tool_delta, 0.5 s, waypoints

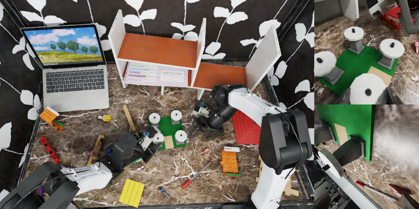R 174 747 265, -54 74 -40, 78 62 11, 96. L 1 742 254, 69 45 57, 63 0 -77, 47. Camera 818, 0 87 49, 100 -1 0

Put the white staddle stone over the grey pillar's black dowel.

R500500500500500500500 L492501504500498499485
